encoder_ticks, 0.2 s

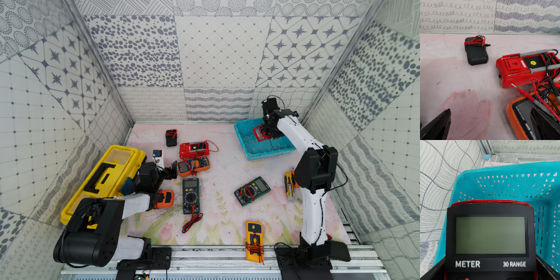R joints 10 131 123 -52 33 76, 561 -300 163, 49 -46 -74, -86 -36 -35, 85. L joints -5 84 21 40 1 -2, 380 271 101, 90 -10 -41, -8 -99 6, 93. Camera -44 60 802, 63 -1 -78, 0 -100 1
2167,3537,3453,1451,2423,2907,85,1987,3003,2292,2501,2060,2025,93

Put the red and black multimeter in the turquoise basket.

2157,3589,3477,1474,2396,2921,44,1987,3003,2292,2501,2060,2025,93
